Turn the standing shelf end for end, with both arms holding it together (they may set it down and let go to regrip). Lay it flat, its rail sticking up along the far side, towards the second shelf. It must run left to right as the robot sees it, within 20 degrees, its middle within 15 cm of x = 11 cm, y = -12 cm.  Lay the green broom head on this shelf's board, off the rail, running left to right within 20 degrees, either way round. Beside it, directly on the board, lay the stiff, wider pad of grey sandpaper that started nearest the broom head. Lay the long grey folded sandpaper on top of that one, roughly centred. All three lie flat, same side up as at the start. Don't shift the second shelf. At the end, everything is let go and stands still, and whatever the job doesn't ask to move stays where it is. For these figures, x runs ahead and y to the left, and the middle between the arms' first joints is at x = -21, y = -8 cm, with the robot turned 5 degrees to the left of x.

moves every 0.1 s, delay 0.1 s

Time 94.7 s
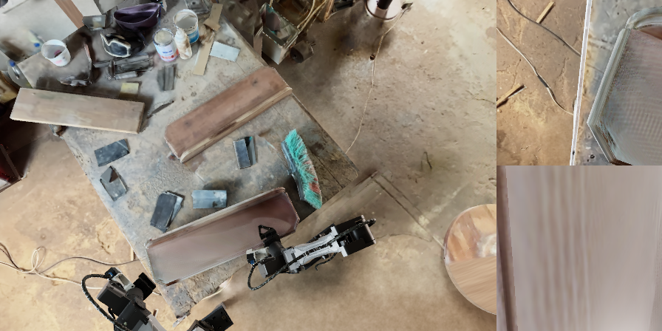C573 R513841285456566561472426560080 L403797238475591532573496568081

R497480493508503509500 L499496506503502500500
R497479492508504509500 L498497504
R497480491507504509500 L498498502
R500484487505504508500 L498499501
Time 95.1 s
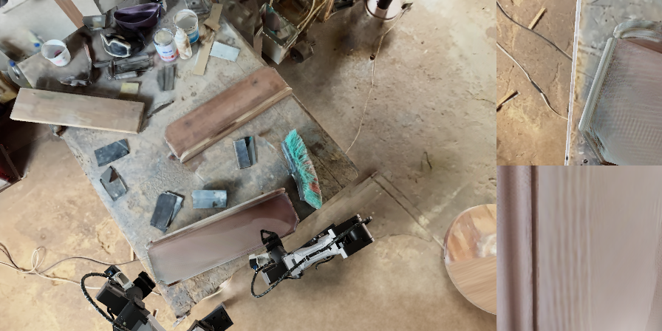C573 R515841281456565562470424558080 L403796239476591535575494566081

R505489484503504506500
R508482483499509503500
R512473484496514500500
R512456495491523499500
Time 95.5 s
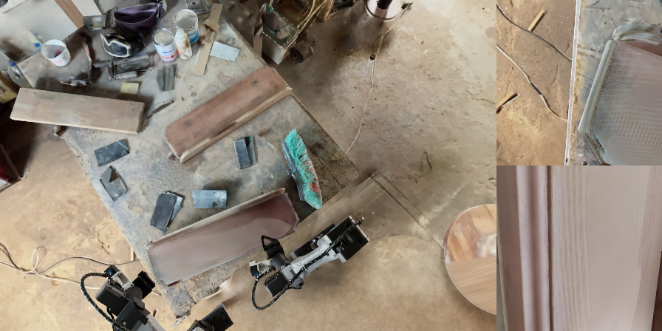C573 R515836274455562564474422557079 L403796240476590536575493566081

R517447504487529496500
R530455522484535495500
R542464535482538495500
R553479543481539496504
